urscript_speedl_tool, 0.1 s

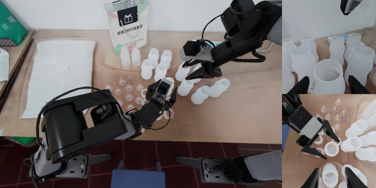R 155 394 253, -63 78 -2, -9 -5 99, 44. L 102 496 250, 53 7 85, 85 2 -53, 68. Camera 573, -1 92 40, 100 1 0

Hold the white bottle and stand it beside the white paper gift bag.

speedl(in_tool([0.024, 0.045, 0.014, 0.11, 0.01, -0.17]), a=5) # right
rq_move(255) # right
speedl(in_tool([0.000, 0.000, 0.000, 0.00, 0.00, 0.00]), a=5) # left
rq_move(68) # left
